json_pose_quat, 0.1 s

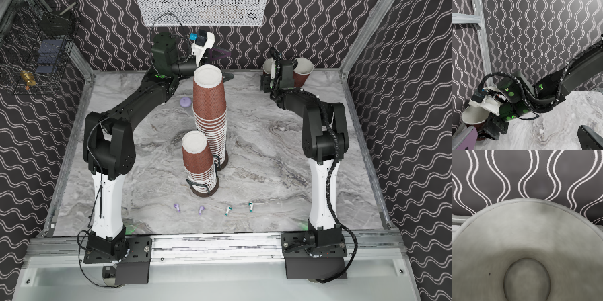R 646 -237 67, 84 2 -54, 4 -100 4, 75. L 495 -46 292, 5 -100 -2, -100 -5 4, 90. Camera -46 -25 830, 43 -1 -90, -2 -100 0
{"right": {"position": [0.646, -0.237, 0.067], "rotation": [0.005, 0.877, 0.028, 0.479], "gripper": 0.075}, "left": {"position": [0.495, -0.046, 0.292], "rotation": [0.492, 0.526, -0.481, 0.500], "gripper": 0.090}}

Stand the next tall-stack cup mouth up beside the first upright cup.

{"right": {"position": [0.646, -0.240, 0.058], "rotation": [0.008, 0.878, 0.025, 0.478], "gripper": 0.072}, "left": {"position": [0.493, -0.044, 0.296], "rotation": [0.493, 0.523, -0.482, 0.501]}}
